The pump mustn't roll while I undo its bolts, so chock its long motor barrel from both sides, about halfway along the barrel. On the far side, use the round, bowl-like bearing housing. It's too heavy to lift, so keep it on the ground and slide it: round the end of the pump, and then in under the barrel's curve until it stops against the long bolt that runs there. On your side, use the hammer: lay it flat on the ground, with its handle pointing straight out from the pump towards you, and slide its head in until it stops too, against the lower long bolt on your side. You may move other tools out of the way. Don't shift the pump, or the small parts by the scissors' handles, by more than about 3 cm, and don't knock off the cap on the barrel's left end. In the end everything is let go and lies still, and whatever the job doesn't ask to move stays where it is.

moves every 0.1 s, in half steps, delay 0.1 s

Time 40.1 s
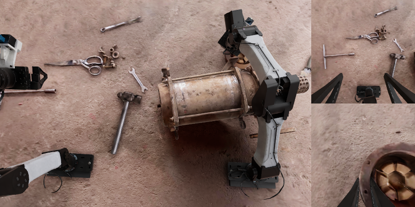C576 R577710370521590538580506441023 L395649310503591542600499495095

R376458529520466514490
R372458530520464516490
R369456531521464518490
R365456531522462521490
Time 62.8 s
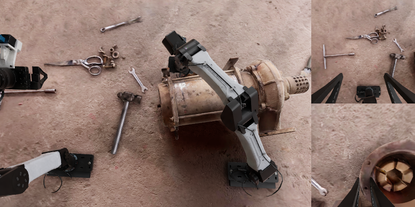C576 R519709339498598519600503494023 L395649310503591542600499495095

R565540584525508479490
R565542584525508479490
R565542584525508479490
R565542584525508479490
R565542584525508479490
R565542584525508479490
R565542584525508479490
R565542584525508479490
R565542584525508479490
R565542584525508479490
R565542584525508479490
R565542584525508479490
R565542584525508479490
R565542584525508479490
R547532562518510485490
R529522538512510491490
R529520538512510491490
R520508522506512496490
R512496507500514500490
R516496510501514498514
R516496510503514499513
R517496511503514499512
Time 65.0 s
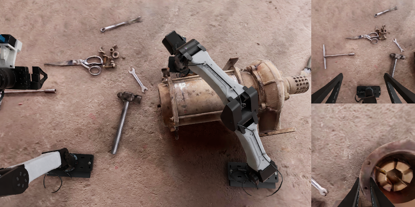C576 R517708339495598519599507491034 L395649310503591542600499495095

R528504510503508492500
R528504510502506490500
R529504508502504490500
R531480520510496489500
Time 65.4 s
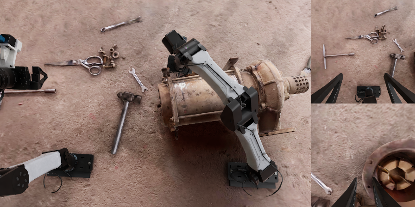C576 R517708339495598519599507489035 L395649310503591542600499495095

R535458532520490486500
R534418540531486492500
R531378550541484498500
R527346555547484506506
R531336554548486509506
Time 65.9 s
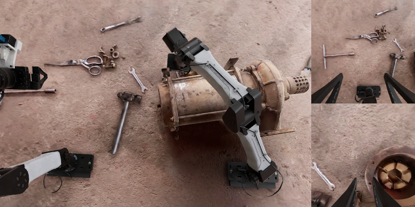C576 R515696343487595530599514499037 L395649310503591542600499495095

R542372543537492503505
R546410536529496496500
R552456532519500490500
R556478527512504485500
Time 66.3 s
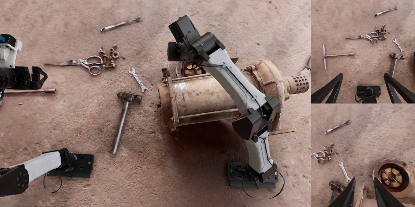C576 R512680346475587542597523510041 L395649310503591542600499495095

R558486523510506484500
R558486521508508484500
R556486521508510484500
R558486521508510484500
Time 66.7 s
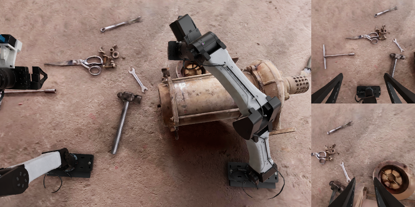C576 R512679346474587542597523511041 L395649310503591542600499495095

R558488521508510484500
R558490521508510484500
R558490521508510484500
R559490519508510484500
R559490519508510484500
R559490519506510483500
R561490520506512483500
R500500500500500500500
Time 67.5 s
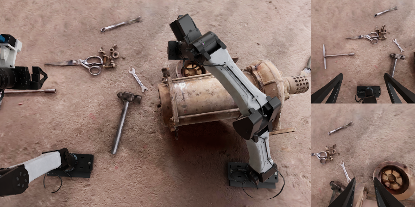C576 R511679346474587542596524512041 L395649310503591542600499495095

R500500500
R511502506
R525504513503506491500
R539506521504510489500
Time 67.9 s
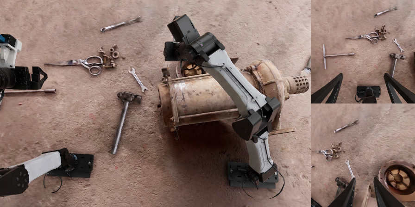C576 R506678344467586539594530516041 L395649310503591542600499495095

R545508523505512487500
R545508523506512485500
R547510524506512485500
R549510522504512484500
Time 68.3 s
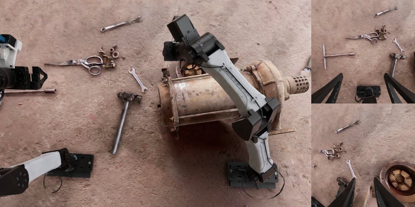C576 R506678344466585540594530516041 L395649310503591542600499495095

R547510522504512484500
R549510522504512484500
R549512522504512482500
R524488522514518492500
R499464519522522499500
R477454511526526505500
R468448505530530507500
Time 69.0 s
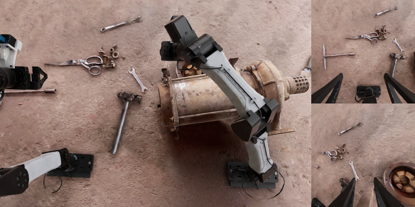C576 R500675343462582543593535515041 L395649310503591542600499495095

R473444505531534507500
R480456503528538506500
R485472501524540505500
R486488497520542503500
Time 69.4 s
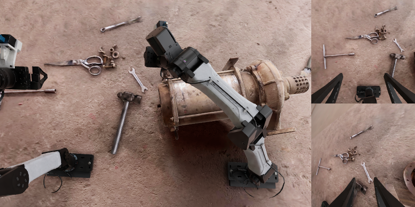C576 R485670337458574552590542513041 L395649310503591542600499495095

R509492510516538497500
R511498506517538495500
R509506503517538494500
R502516494517540494500
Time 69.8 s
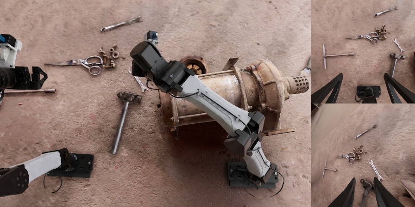C576 R476669329458570558588547506041 L395649310503591542600499495095

R512520502514534490500
R514534497514536486500
R518546496513538483500
R517560489512542479500
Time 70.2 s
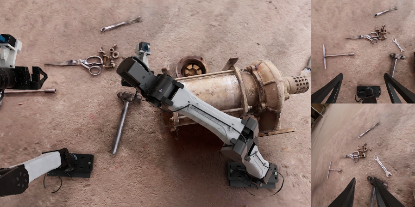C576 R468669320460567562586550502041 L395649310503591542600499495095

R525562503510538478500
R528566500511534476500
R536558500511534476500
R536552496513536477500
